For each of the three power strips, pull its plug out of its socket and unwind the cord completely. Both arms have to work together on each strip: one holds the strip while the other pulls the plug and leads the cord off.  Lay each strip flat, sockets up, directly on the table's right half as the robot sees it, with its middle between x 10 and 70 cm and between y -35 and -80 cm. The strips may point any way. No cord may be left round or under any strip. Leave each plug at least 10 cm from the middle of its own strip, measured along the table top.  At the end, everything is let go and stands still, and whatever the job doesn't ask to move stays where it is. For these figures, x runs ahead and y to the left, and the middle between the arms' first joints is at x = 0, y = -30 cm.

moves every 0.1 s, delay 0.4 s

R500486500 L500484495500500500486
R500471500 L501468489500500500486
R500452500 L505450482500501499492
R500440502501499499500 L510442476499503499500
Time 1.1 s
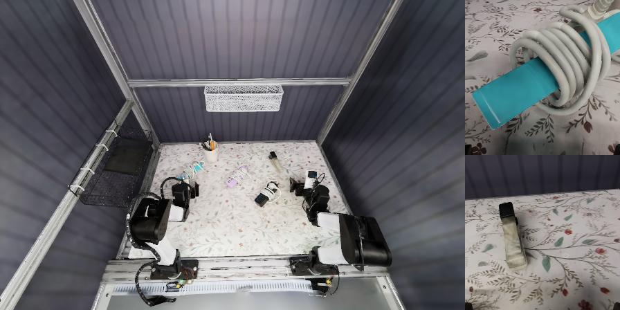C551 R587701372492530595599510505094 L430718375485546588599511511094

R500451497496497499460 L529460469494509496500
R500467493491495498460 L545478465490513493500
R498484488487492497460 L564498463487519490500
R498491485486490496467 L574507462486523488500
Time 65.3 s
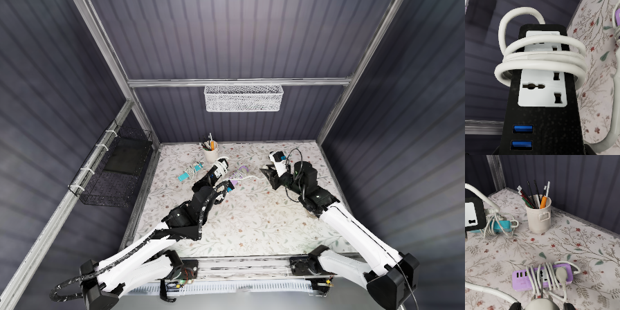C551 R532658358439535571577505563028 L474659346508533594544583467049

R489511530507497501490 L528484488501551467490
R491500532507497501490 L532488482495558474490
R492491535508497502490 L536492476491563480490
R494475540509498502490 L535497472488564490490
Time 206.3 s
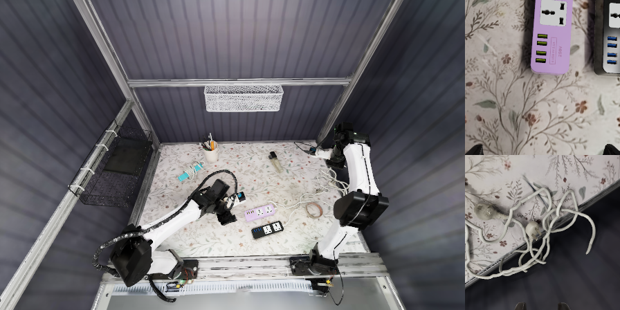C551 R617672373525594524546467583021 L497702328548586514534496406080

R462475493523512533500 L435460574531489514500
R462474494523512533500 L434460577531489516500
R462474494523512533500 L433464579531490516500
R462473495524511532500 L431466579531490516500
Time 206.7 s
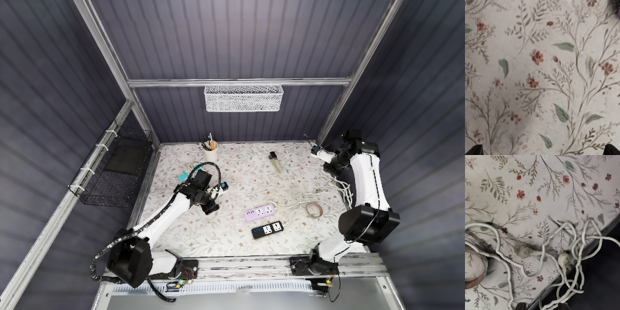C551 R607671367501593536566473570021 L473702341529592527548511413080

R465473496523510530500 L436470572530493513500
R469473498522509528500 L442474566529496510500
R475473500520508524500 L452478556527500507500
R478475501518506521500 L459484547524502505500
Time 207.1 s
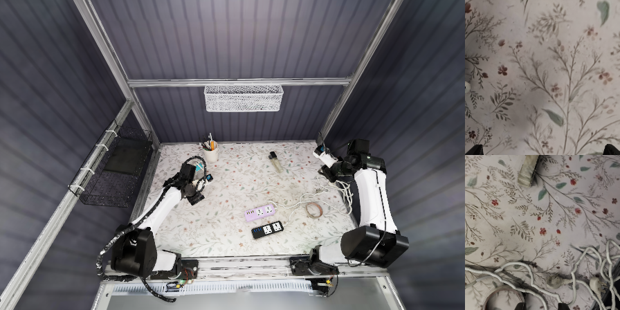C551 R598667362482584551581483556021 L449704355507592539555529422080

R485478503514503515500 L476477540521503503500
R489482504511501510500 L490468537521504501500
R492485504508499506500 L500460535521504500500
R493488502507498504500 L502460533520504500500
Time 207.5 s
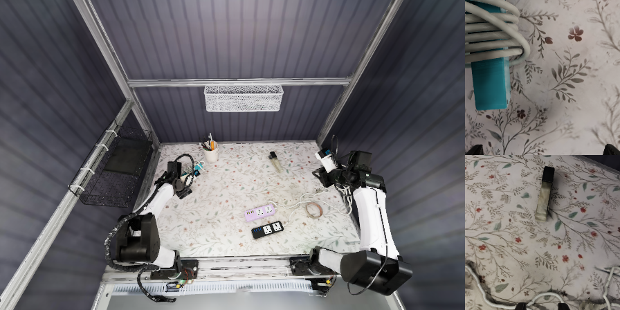C551 R590664358471570566589496545021 L430709365494588546557541429080

R494490501506498503500 L501461531519503500500
R495490500506498503500 L501461530519502500500
R495491500506498502500 L501463528518502500500
R496493499504499501500 L500465524516501500500
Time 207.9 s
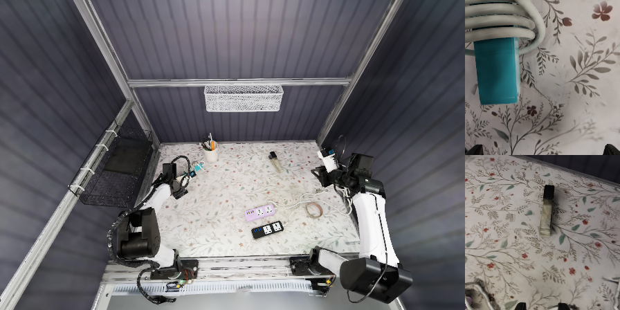C551 R588662359468564570591501541021 L425712367493587548556543430080

R498496500 L499470520513501501500
L499480514509500501500
L499492507504500500500
R501502500
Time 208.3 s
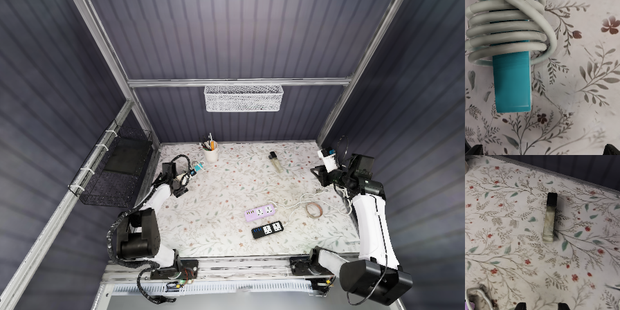C551 R587660359466560572591501542021 L425709371494584554555548432080

R501502500 L500503498
R501502500 L500503498
R500502500 L500503498
R500502500 L500503498
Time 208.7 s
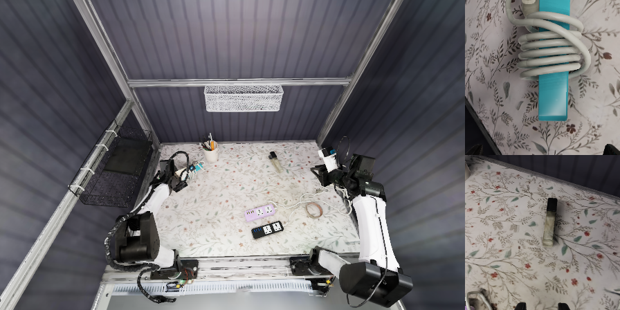C551 R587658359465558574591500542021 L425702375494578563554555437080

R501502500 L500503498
R501502500 L500503498
R501502500 L500503498
R501502500 L500503498
R501502500 L500503498
R501502500 L500509500
R500502500 L499516501500501500500
R501502500 L498525505501501501500
R501502500 L498533508
R501502500 L497538515
L497535520501501501500
L497526519
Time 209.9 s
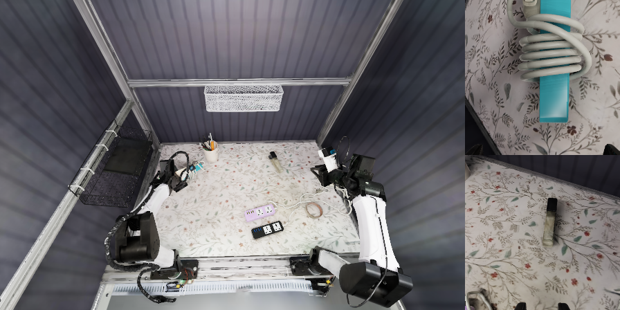C551 R587658359465558574591500542021 L425703376495577564554556437080

L497520517
L497516516
L497515516
L497514514
